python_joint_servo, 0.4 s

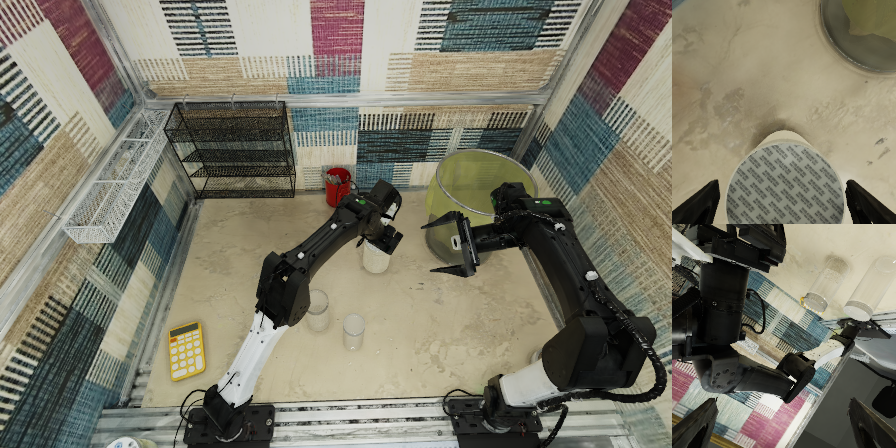R joints -1 86 85 -79 -65 64, 282 -160 295, 9 90 -42, -83 -16 -53, 94. L joints -42 140 138 -61 -1 0, 438 -77 128, 34 -30 -89, -66 -75 0, 93. Camera -120 56 885, 63 -1 -78, -3 -100 -1
right.servo_j([-0.021, 1.504, 1.482, -1.370, -1.139, 1.116])
right.gripper.move(0.094)
left.servo_j([-0.731, 2.438, 2.413, -1.065, -0.011, -0.005])
left.gripper.move(0.093)

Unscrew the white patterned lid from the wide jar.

left.servo_j([-0.732, 2.443, 2.413, -1.070, -0.011, -0.004])
left.gripper.move(0.094)
